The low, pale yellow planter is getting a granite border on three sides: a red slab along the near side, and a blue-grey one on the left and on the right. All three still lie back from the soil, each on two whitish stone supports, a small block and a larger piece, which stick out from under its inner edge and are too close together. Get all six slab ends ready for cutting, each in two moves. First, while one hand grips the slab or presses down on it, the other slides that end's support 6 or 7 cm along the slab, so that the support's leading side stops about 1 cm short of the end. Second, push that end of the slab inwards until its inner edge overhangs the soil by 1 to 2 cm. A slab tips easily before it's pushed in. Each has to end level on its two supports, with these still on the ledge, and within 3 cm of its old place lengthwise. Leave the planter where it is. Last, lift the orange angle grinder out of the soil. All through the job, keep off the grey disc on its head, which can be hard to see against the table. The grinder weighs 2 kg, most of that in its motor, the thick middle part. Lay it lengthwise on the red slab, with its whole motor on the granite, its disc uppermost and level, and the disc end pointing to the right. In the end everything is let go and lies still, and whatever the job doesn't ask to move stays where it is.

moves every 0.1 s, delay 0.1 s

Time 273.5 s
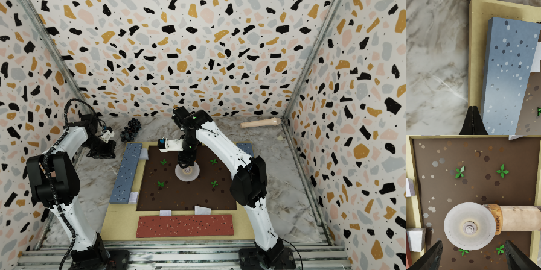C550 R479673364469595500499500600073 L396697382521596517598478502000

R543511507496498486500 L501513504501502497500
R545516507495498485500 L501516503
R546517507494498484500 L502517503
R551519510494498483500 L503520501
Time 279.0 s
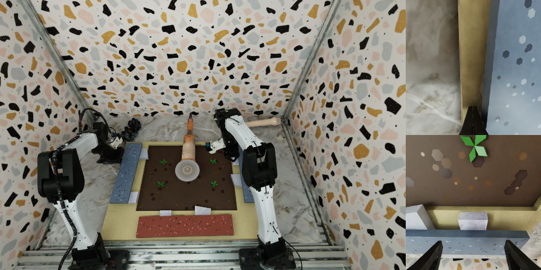C550 R534697386520598497499503600073 L401710383521597516598479502000

L520485501503500496500
L522485501503501496500
L522485501503501495500
L523485500503501495500
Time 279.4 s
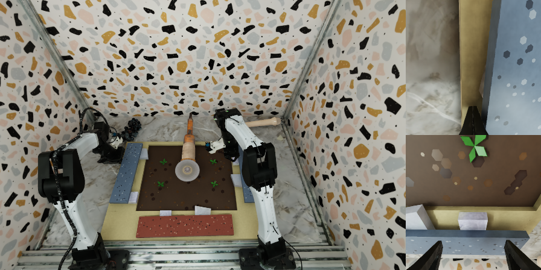C550 R534697386520598497499503600073 L401709383519597516598481502000

L523486500503501495500
L523486500503501494500
L522487500502501494500
L521488500502501494500
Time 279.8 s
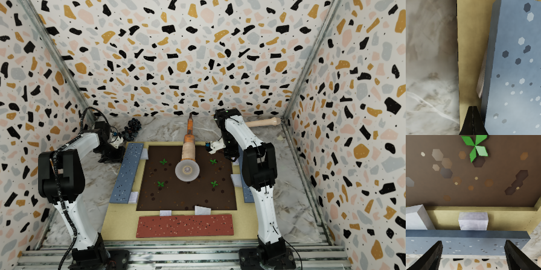C550 R534697386520598497499504600073 L402709383518597517598481502000

L521488500502501494500
L521488500502501494500
L519489499502501494500
L514493499501501495500
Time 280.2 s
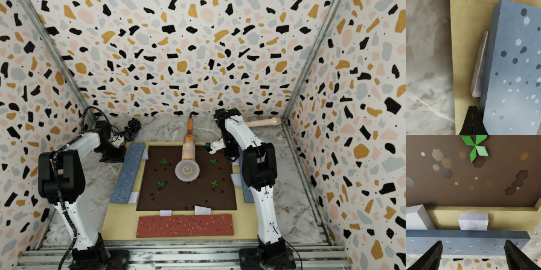C550 R534697386520598497499504600073 L405707384520596518598480501000

L508497498500501496500
L502500497
L500500497
L500500497
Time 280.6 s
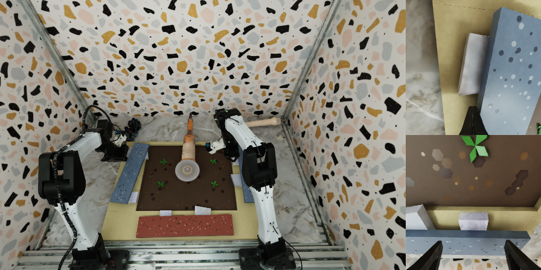C550 R534697386520598497499504600073 L407706384523595519597477501000

L499500498
L498500498
L498501498
L498501499
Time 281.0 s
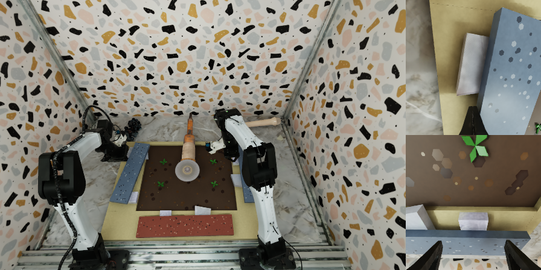C550 R534697386520598497499504600073 L408706384524595519597476501000

L498501499
L498501499
L498501499
L498501499
L498501499
L498501499
L498501499
L498501499
L498501499
L498501499
L498500500
hold
L487497500
L476494500
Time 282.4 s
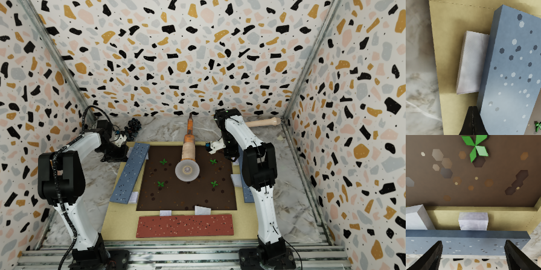C550 R534697386520598497499504600073 L407706383524595518597475500000

L471493488499500501500
L469492479499500503500
L470492473499501504500
L477495466497502504500
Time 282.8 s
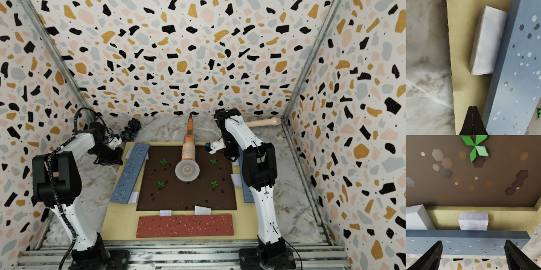C550 R534697386520598497499504600073 L402705377527595513596472501000

L481499463496502504500
L483503460495502504500
L485504469496502505500
L484503470497502505500
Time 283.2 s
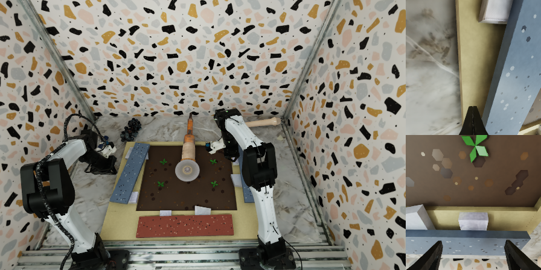C550 R534697386520598497499504600073 L400703363529596506596471501000

L483504470497502505500
L483505466496501506500
L483504472496501506500
L486507478497501506500
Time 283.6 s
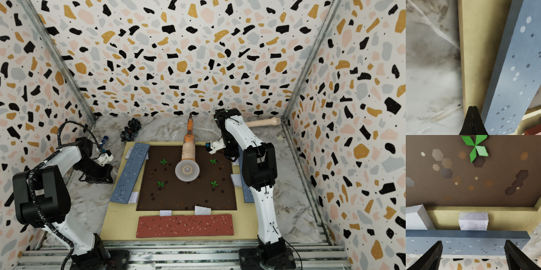C550 R534697386520598497499504600073 L399703351530595501595470501000

L488511483498501507500
L489513484498501507500
L488512489499501507500
L487511496501500508500
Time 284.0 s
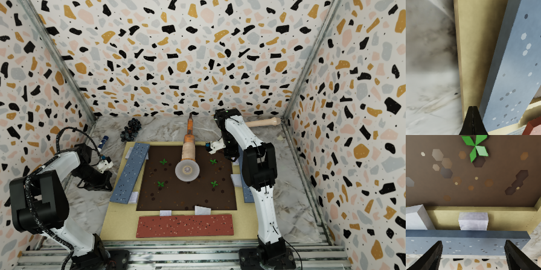C550 R534697386520598497499504600073 L400705344531595497595469500000

L487511500502500508500
L487511501502499508500
L488511502502499508500
L489512502502499508500
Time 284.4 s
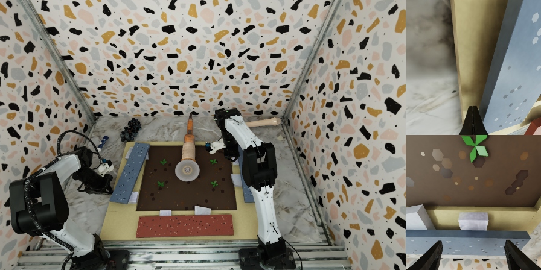C550 R534697386520598497499504600073 L401707342531595496595469500000

L489511502502499508500
L487509504502499508500
L486506506502499508500
L486505507502499508500
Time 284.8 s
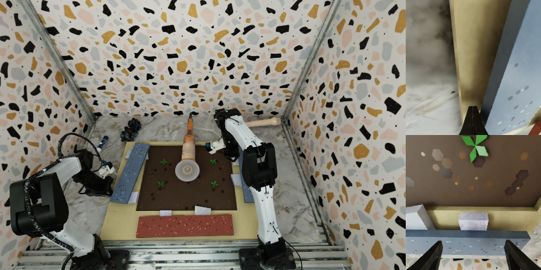C550 R534697386520598497499504600073 L401709341531595497595469500000

L486505506502499508500
L486505506502499508500
L488505505501499507500
L491504503501499505500
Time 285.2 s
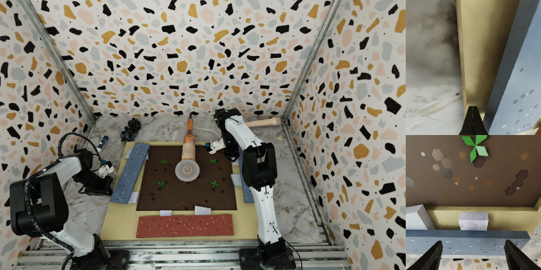C550 R534697386520598497499504600073 L399709342527596498596473499000

L495503501500499503500
L498502499
hold
hold
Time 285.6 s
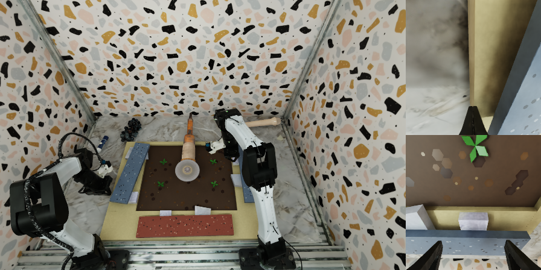C550 R534697386520598497499504600073 L398710342524597499597476500000

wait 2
L507496500
L513492500
L519491500
L522490499
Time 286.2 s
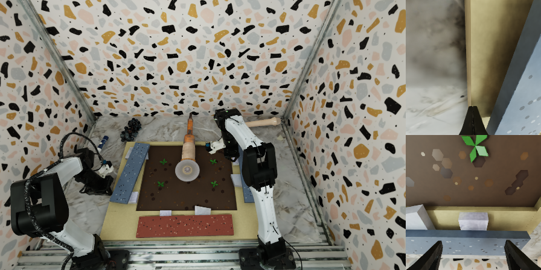C550 R534697386520598497499504600073 L399709343524597499597476500000

L521491498
L520494497
L520495497498499497500
L520496496498499496500
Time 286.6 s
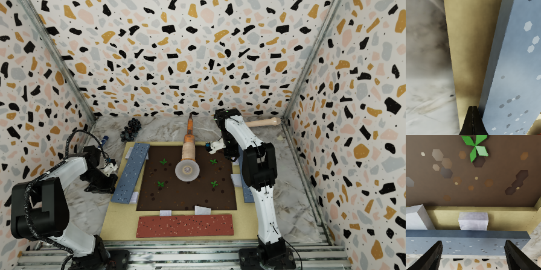C550 R534697386520598497499504600073 L404707343520598500598480499000

L519496496498499495500
L517496496499499495500
L518496496499500494500
L520496496499500494500
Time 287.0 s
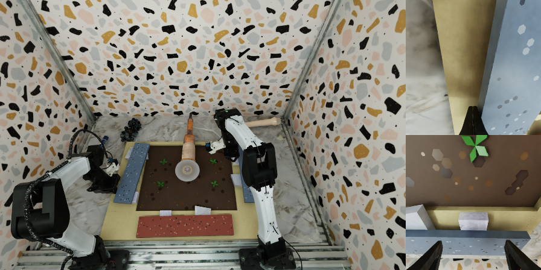C550 R534697386520598497499504600073 L406707343519598499598481501000

L518496497499500494500
L518497497499501494500
L516496497499500494500
L516496497499501494500
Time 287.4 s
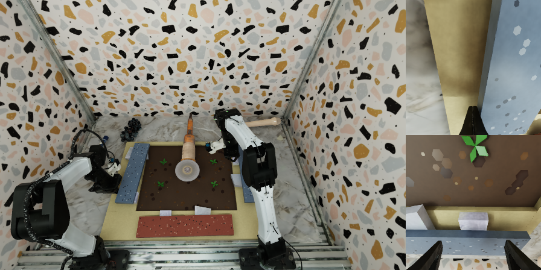C550 R534697386520598497499504600073 L407707343519598499598481501000

L516496497499501494500
L515497497499501494500
L514497498499501494500
L513497498499501494500
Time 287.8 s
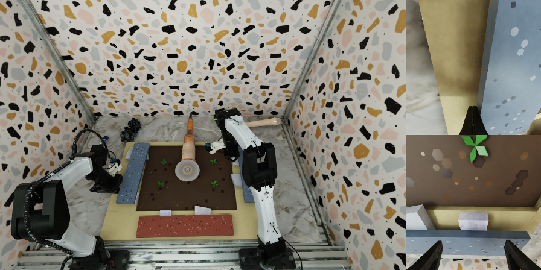C550 R534697386520598497499504600073 L408707343519598499598481501000

L513497498499501494500
L513497498499501494500
L512497498499501494500
L509497498500500495500
L506497499500500496500
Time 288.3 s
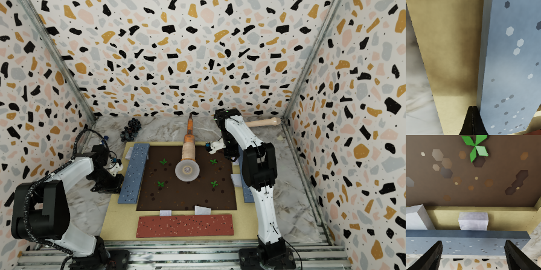C550 R534697386520598497499504600073 L410706343522598498598478501000

L504498500
L502499500
hold
hold
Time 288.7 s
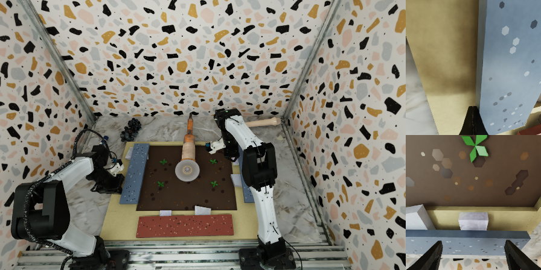C550 R534697386520598497499504600073 L412706342525597498597475501000

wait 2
L489495501
L478491501
L481468500
L485447501
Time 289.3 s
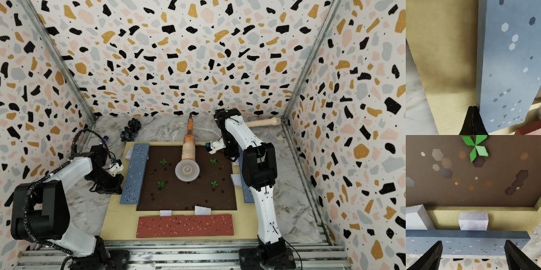C550 R534697386520598497499504600073 L410704342528596497596472502000

L505450499504503502500
L519464493504503500500
L531482485501503498500
L522493489
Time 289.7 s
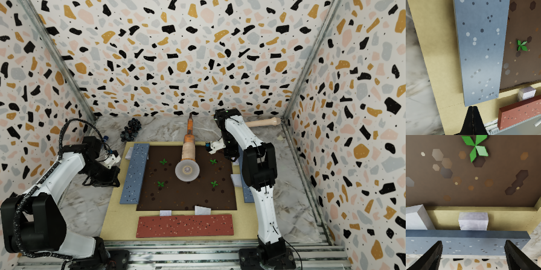C550 R534697386520598497499504600073 L415689343530595504595470496000

L522497492500498499500
L524497494502497499500
L531495496504498498500
L523495501505498499500
